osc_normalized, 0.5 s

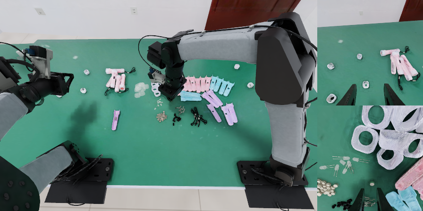R 282 5 30, 0 0 -100, 80 -60 0, 20. L 292 398 146, 88 -11 -45, -12 -99 0, 43. Camera -68 43 522, 53 3 -85, 2 -100 -2

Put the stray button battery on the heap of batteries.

[-0.001, -0.005, -0.061, -0.007, 0.016, 0.008, 0.57, 0.000, 0.000, 0.000, 0.000, 0.000, 0.000, 0.06]
